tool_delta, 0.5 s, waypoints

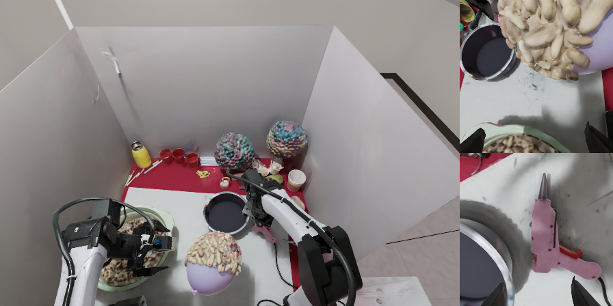R 113 780 362, 6 98 18, 89 2 -46, 59. L -176 668 214, 64 75 18, 5 20 -98, 91. Camera 861, 1 76 65, 100 -1 0

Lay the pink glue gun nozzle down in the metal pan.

R517507499494507503499 L500500500500500500501
